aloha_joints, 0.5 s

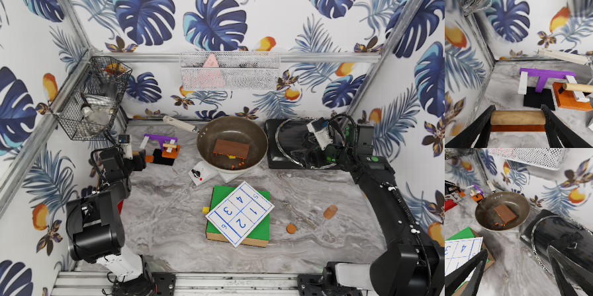R joints -2 77 70 -31 -36 -25, 382 -227 283, 66 56 -50, 64 -77 0, 93. L joints 22 94 45 25 17 8, 453 403 151, 92 0 -38, 0 -100 0, 68. Camera -122 54 902, 62 0 -78, 0 -100 1
[0.388, 1.637, 0.793, 0.438, 0.299, 0.132, 0.72, -0.040, 1.337, 1.224, -0.548, -0.636, -0.437, 0.99]

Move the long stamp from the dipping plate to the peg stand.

[0.359, 1.711, 0.861, 0.417, 0.263, 0.120, 0.28, -0.040, 1.337, 1.224, -0.548, -0.636, -0.437, 1.00]
